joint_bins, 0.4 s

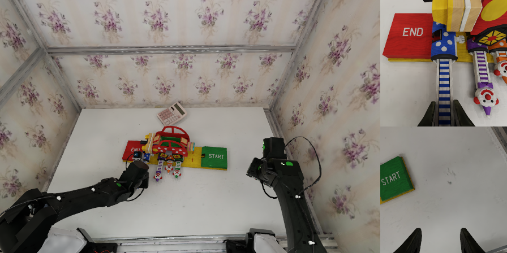R joints -7 61 55 -60 1 23, 237 -333 162, 42 -6 -91, -47 -87 -16, 50. L joints -40 82 34 -5 -24 -27, 296 144 59, 70 -5 -71, -10 -100 -2, 22. Camera -126 -59 878, 65 -2 -76, -2 -100 1

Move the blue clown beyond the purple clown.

128 128 128 128 128 128 135 132 139 136 132 132 131 0
